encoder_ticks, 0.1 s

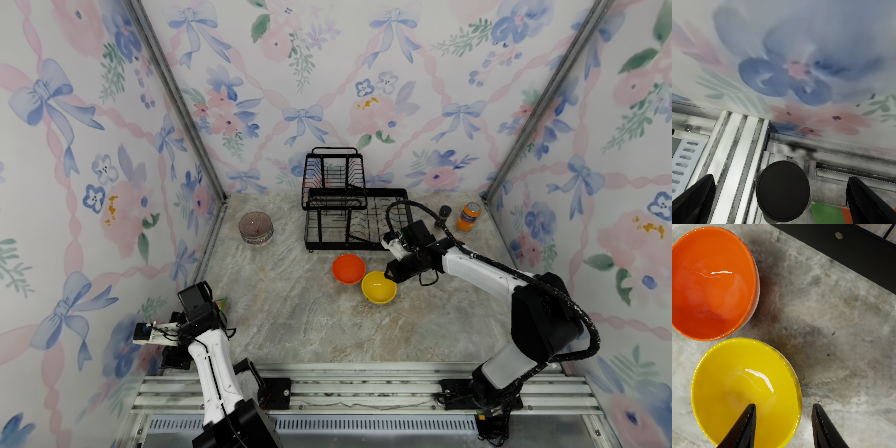R joints 28 95 65 -36 -13 0, 320 -94 96, 24 38 -89, 53 -82 -21, 38. L joints 35 46 28 -40 -47 -51, 85 513 133, -13 81 -58, 99 16 1, 85. Camera -119 83 882, 63 0 -78, 0 -100 0
2361,3131,2793,1635,1901,2044,38,2448,2577,2368,1597,1509,1472,85

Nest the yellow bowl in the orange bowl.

2361,3131,2793,1635,1901,2044,39,2448,2578,2368,1597,1508,1471,85
